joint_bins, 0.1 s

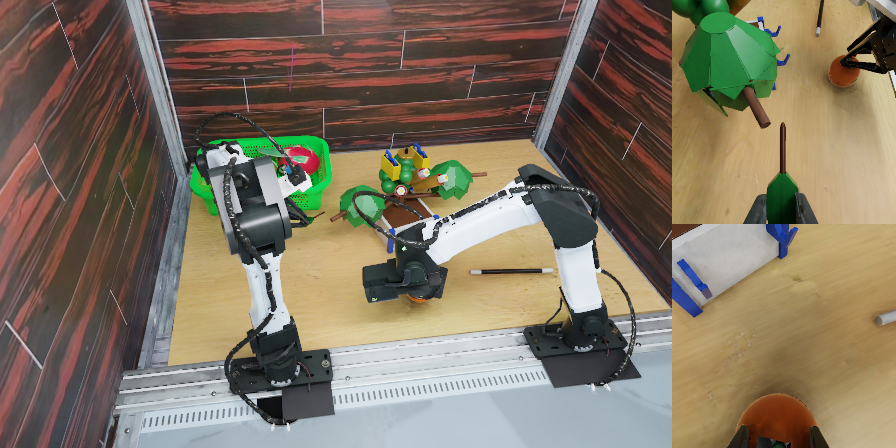R joints 82 116 80 -70 43 114, 160 -13 69, 64 -30 -71, -43 -90 -1, 33. L joints 16 91 68 -82 54 108, 259 240 174, 8 -81 -58, -100 -10 0, 20. Camera -462 256 835, 72 -9 -68, -12 -99 0

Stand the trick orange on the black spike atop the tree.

128 128 128 128 128 128 90 128 128 128 128 128 128 23
